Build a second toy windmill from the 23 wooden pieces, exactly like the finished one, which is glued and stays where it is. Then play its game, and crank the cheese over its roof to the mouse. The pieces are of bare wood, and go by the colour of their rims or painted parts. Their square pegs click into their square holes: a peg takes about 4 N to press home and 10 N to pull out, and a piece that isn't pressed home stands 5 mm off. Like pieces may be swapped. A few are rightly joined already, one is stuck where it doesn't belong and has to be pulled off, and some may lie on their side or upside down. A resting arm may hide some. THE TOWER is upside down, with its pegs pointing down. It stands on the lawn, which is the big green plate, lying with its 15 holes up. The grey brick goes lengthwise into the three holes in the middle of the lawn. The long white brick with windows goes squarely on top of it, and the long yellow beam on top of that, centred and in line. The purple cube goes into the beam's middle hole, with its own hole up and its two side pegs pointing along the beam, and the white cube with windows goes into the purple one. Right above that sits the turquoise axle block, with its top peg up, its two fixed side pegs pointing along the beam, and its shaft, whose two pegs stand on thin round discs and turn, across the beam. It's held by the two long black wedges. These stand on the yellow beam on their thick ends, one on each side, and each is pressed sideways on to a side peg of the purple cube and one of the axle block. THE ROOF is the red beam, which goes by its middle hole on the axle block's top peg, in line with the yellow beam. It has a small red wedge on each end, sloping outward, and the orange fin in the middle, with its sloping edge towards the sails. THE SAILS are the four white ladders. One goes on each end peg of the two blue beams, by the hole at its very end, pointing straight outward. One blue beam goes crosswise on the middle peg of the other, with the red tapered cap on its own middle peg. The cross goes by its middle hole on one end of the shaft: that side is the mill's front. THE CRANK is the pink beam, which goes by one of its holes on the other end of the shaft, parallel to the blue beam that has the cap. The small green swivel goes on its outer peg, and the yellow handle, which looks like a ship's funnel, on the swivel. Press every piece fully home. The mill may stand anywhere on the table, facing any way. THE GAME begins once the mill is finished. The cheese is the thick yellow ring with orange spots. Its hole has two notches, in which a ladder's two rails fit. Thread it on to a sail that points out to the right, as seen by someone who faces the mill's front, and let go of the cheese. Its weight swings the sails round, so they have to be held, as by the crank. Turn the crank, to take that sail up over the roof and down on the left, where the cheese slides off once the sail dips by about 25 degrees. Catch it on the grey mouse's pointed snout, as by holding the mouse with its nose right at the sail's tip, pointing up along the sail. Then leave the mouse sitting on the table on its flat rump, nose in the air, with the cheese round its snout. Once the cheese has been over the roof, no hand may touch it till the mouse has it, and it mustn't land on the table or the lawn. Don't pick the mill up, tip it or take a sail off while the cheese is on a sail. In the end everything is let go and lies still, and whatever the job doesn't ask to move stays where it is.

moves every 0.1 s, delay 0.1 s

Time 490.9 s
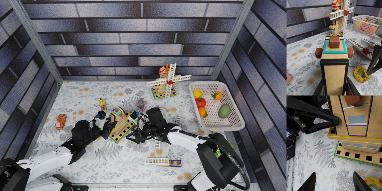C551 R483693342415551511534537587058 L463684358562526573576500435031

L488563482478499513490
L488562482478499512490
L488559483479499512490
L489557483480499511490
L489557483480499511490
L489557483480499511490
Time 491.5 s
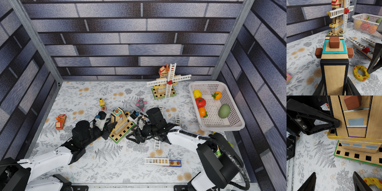C551 R483693342415551511534537587058 L463685357562527573576500435031

L489557483479499511490
L490557483479499511490
L490557483479499511490
L492544487484499509490
L494530491489499506490
L496517495494499503490
L498506498499499501490
L500493502504500498490
L502480506508500495490
L502480506508500496490
L504480505507500496490
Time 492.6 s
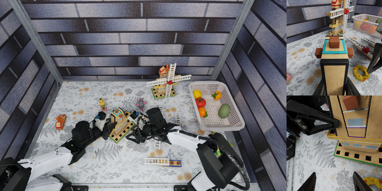C551 R483693342415551511534537587058 L463685357562526573576500435031

L504481504507500496490
L503481505507500496490
L502481505507500496490
L502481505507500496490
L502485504506500497490
L502488503505500497490
L502491503504500498490
L501494503503500499490
L501497502502500499490
L501500502501500500490
L501501501
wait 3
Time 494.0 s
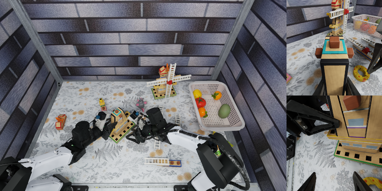C551 R483693342415551511534537587058 L463685357563526574576500435031

hold
hold
hold
hold
hold
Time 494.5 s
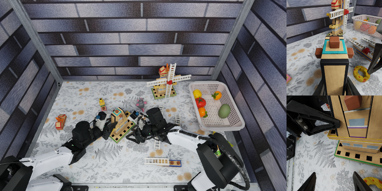C551 R483693342415551511534537587058 L464685358563526574576500435031

hold
L499495501
L499490501
L499490500
L500491500
L501491501
L501491502
L501491502
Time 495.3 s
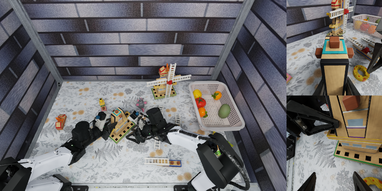C551 R483693342415551511534537587058 L463685357563526573576500435031

L501491502
L501491502
L501491502
L501491502
L501491502
L500491502
L500491502
L500491502
L501491502
L501491502
L501488501
